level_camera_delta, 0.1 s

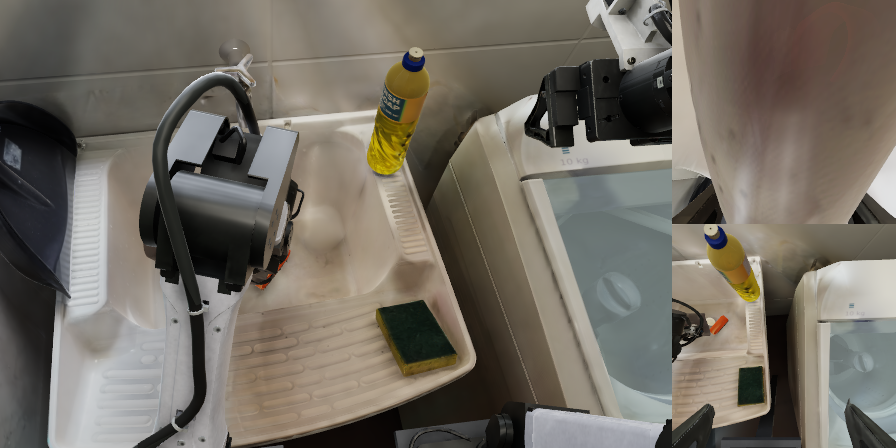R 275 335 329, -5 88 48, 99 -2 14, 92. L -159 727 374, -73 63 26, 2 41 -91, 79. Camera 902, 9 86 51, 99 -11 0

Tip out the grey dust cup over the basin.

R500500500 L504475507494505516481
